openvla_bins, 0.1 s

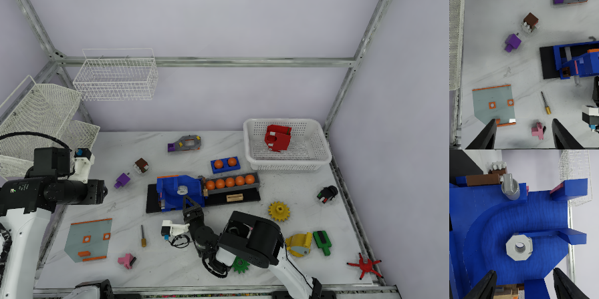R -137 192 881, -42 -71 56, 7 -64 -77, 59. L -379 123 707, -2 17 99, 100 -1 2, 57. Camera 891, 1 -65 -76

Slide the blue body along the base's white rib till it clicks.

128 128 128 128 128 128 165 128 128 128 128 128 128 154
